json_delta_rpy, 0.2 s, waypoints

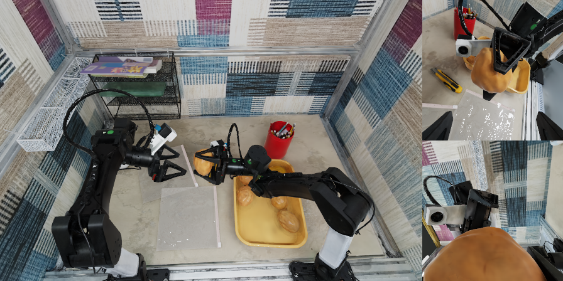R 289 95 256, 5 99 11, -15 11 -98, 79. L 279 161 280, 9 -88 -46, -89 -28 36, 94. Camera -133 73 885, 64 -3 -77, -4 -100 0

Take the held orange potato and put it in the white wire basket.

{"right": {"position": {"x": -1.9, "y": 3.0, "z": 24.7}, "rotation": {"roll": 3.8, "pitch": -3.1, "yaw": -0.6}, "grip": 0.40}, "left": {"position": {"x": -6.7, "y": -4.6, "z": 8.4}, "rotation": {"roll": -1.9, "pitch": 1.0, "yaw": -1.4}}}
